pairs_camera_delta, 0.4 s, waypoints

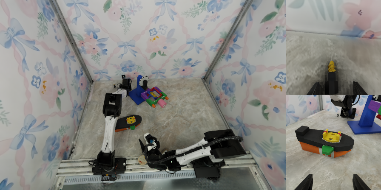R 9 265 724, -50 -49 71, 85 -41 32, 55. L -169 -88 1140, -17 -27 95, 98 -17 12, 46. Camera 859, 1 -62 -78

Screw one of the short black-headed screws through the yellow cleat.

R: position x=+0 y=+0 z=+0 rotation rx=-0.2 ry=-0.2 rz=+0.0 grip=+1 | L: position x=-6 y=+2 z=+5 rotation rx=-0.7 ry=-0.6 rz=+0.6 grip=+1
